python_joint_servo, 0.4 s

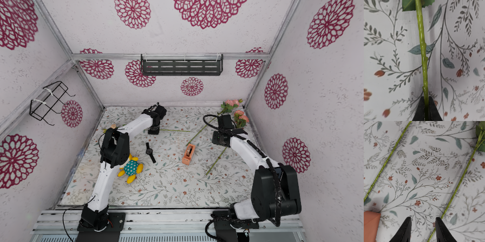R joints 6 89 61 -35 6 19, 367 -277 115, 48 -6 -87, -22 -97 -6, 32. L joints -25 142 120 -54 -22 -114, 509 132 29, 38 25 -89, 92 -3 38, 3. Camera -61 -60 797, 64 -1 -77, -1 -100 0
right.servo_j([0.111, 1.546, 1.065, -0.616, 0.104, 0.335])
right.gripper.move(0.032)
left.servo_j([-0.437, 2.474, 2.093, -0.938, -0.389, -1.989])
left.gripper.move(0.003)

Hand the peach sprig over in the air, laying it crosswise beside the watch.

right.servo_j([0.031, 1.649, 1.143, -0.686, 0.207, 0.518])
left.servo_j([-0.430, 2.495, 2.094, -0.950, -0.387, -1.985])
left.gripper.move(0.000)
